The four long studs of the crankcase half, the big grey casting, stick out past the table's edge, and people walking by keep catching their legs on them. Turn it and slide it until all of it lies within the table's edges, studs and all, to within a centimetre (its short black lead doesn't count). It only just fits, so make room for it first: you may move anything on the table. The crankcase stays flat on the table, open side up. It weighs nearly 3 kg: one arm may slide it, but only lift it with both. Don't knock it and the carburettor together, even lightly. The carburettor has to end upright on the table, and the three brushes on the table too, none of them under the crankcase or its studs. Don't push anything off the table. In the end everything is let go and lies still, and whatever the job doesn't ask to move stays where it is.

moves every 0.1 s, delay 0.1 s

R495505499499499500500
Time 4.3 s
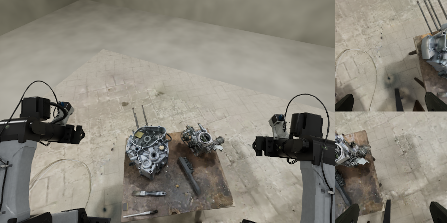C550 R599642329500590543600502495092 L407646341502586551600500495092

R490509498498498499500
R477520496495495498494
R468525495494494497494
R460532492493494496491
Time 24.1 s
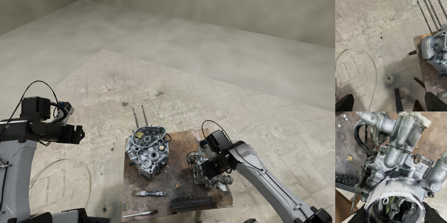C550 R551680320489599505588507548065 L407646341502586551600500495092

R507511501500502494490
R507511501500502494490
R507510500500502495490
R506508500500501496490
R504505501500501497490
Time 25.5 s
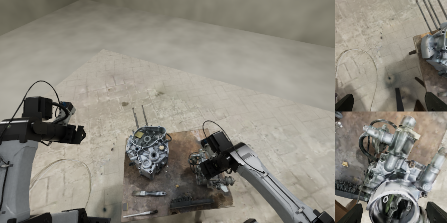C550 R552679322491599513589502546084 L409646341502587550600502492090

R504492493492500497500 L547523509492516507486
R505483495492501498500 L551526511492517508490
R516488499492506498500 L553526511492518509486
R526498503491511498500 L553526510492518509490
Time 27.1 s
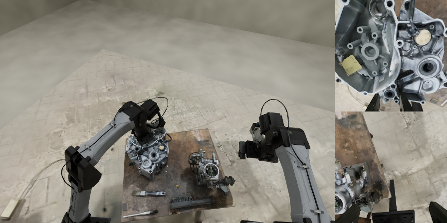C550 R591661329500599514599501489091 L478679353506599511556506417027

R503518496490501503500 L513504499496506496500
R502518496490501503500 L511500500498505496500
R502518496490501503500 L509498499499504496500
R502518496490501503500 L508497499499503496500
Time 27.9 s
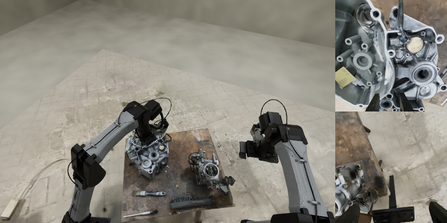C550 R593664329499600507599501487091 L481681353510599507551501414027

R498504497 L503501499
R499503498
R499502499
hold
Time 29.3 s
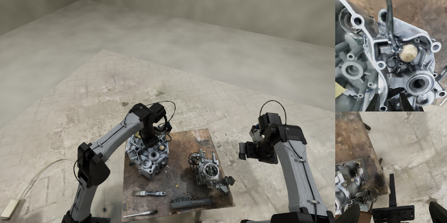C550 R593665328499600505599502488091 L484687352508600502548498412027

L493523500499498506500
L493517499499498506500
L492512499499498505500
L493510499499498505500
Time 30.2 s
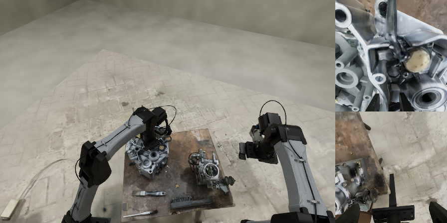C550 R593665328499600505599502488091 L483693352504600500548499413027

L498501501
L499500500500500501473
L499502500500500500473
L500501499500500500492
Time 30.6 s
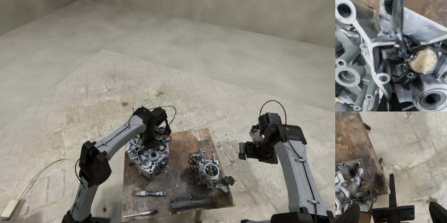C550 R593665328499600505599502488091 L482693352502600502549501413006

L500501498499501499495
L500501498499501499495
L500501498499501500495
L504501494498504498495
L507500490497507497495
L511499486496513496495
L514498482495518495495
L514497482495518495495
L514497481495524495495
L515496480495528495495
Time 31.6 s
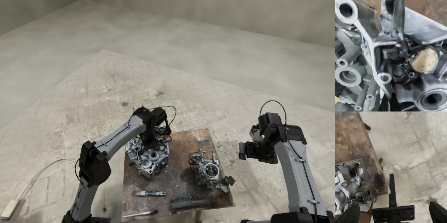C550 R593665328499600505599502488091 L483693352502600502548501412005

L515496479496533496495
L514496479496537496495
L514495479497540496495
L513495479497541496495
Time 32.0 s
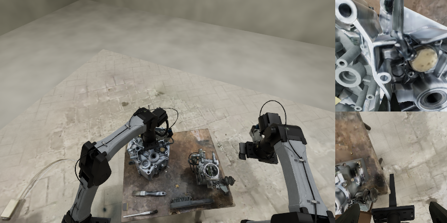C550 R593665328499600505599502488091 L484693351503600501536500407005

L511492480497542496495
L510490480497542496495
L509492481498542496495
L509490482498541496495
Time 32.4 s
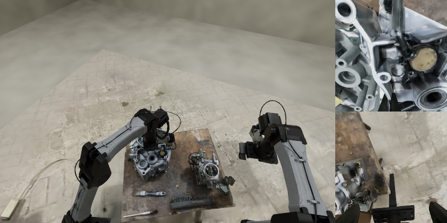C550 R593665328499600505599502488091 L485693349503600499513499401005

L509488483499541496495
L509490484499541496495
L508492485499541496495
L508490486500541496495
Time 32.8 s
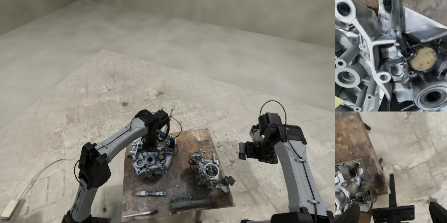C550 R593665328499600505599502488091 L485693347503600497490498400005

L507487487500542496495
L507486487500542496495
L508488488500542496495
L509490489501541496495
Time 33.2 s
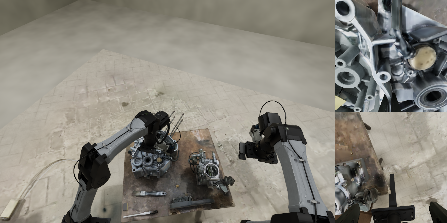C550 R593665328499600505599502488091 L485693345502600496467497406005

L509489490501540495495
L508489490501540496495
L508489490501540496495
L508489491501540495495
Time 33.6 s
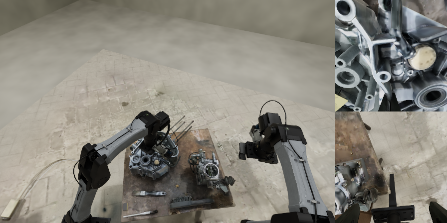C550 R593665328499600505599502488091 L485693344501600495447496415005

L508491491501538495495
L510488490501542495495
L509487491501543495496
L509489491501537495495
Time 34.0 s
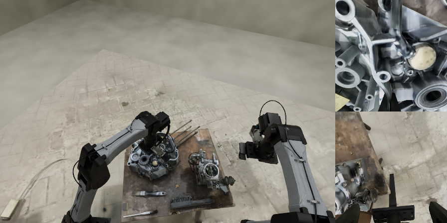C550 R593665328499600505599502488091 L485693344501600495434497425005

L509489492501530495495
L509491492500526495495
L509491492500522496495
L508491492500520496495
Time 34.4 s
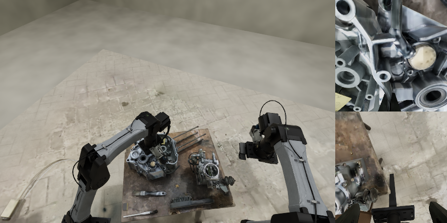C550 R593665328499600505599502488091 L485693344500600495424497435005

L508492492500518496495
L508494492500518496495
L500500500500500500495
hold
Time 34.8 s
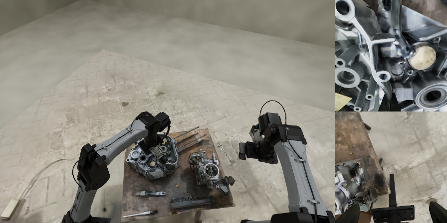C550 R593665328499600505599502488091 L485693344500600495423497436005

hold
hold
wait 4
L501500500500501500521
L501500500500501500521
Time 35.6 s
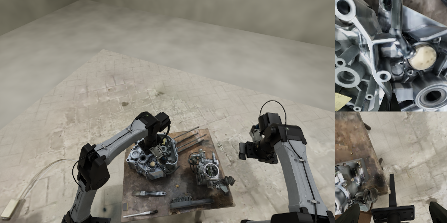C550 R593665328499600505599502488091 L485693344500600495423497436007

L501500500500501500515
hold
hold
hold
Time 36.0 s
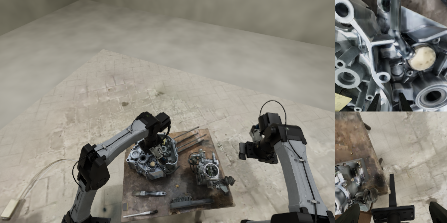C550 R593665328499600505599502488091 L485693343500600495423497437024

L500494501502500498500
L501488501504500496500
L499475501508499493500
L497462499511498490500
L485449498510493490524
L475444497508487492524
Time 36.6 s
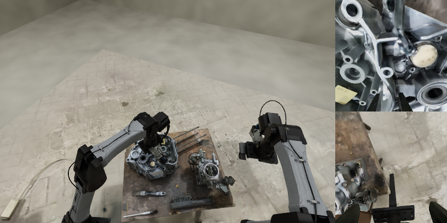C550 R593665328499600505599502488091 L486689344505600501423505437030

L462449496504480494538
L452454499502473496527
L446462499502468496525
L445469499502466495513
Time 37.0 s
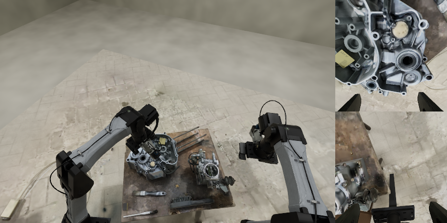C550 R593665328499600505599502488091 L475676343508600505434509425077

L442481496502464496511
L441491494501464497505
L441498492500464497500
L443501495501464497500
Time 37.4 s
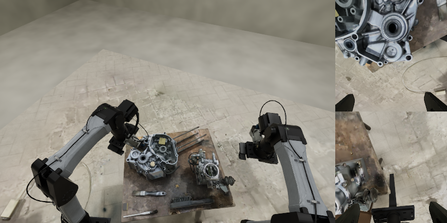C550 R593665328499600505599502488091 L457672343508599508463510408090

L445502495502465497500
L448503494502466497500
L455502494502470497500
L462500495503474497500
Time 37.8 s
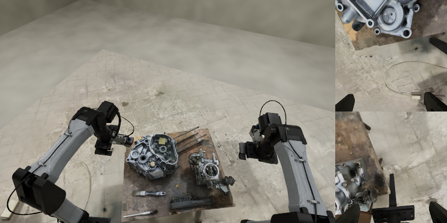C550 R593665328499600505599502488091 L440675343506599509495510401090

L473499496503481498500
L480497495503485498500
L488496496503490498500
L492495497503492498500
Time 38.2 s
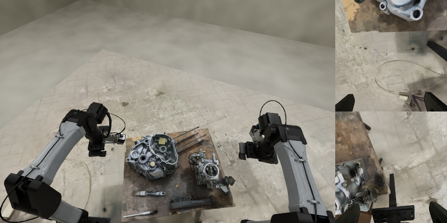C550 R593665328499600505599502488091 L432677342505599510512510401090

L495494497503494499500
L496494497503495499500
L496494497503495499500
L496494497503496499500
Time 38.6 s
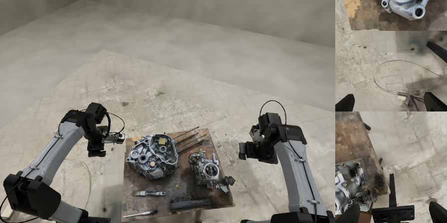C550 R593665328499600505599502488091 L431677342505599511515510402090

L496495498502496499500
L497497499
hold
hold
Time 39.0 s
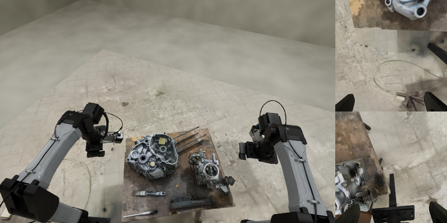C550 R593665328499600505599502488091 L430675342505599513518512402090

hold
hold
hold
hold
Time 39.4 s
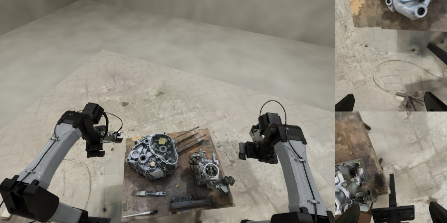C550 R593665328499600505599502488091 L430675342505599514519512403090

hold
hold
hold
hold
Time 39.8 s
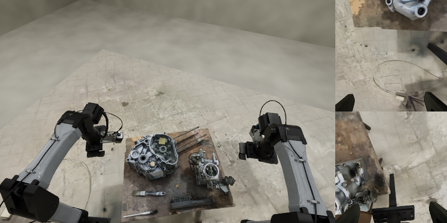C550 R593665328499600505599502488091 L430675342505599514519512403090

hold
hold
hold
hold
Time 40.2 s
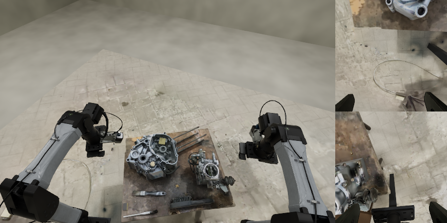C550 R593665328499600505599502488091 L430675342505599514519512403090

done
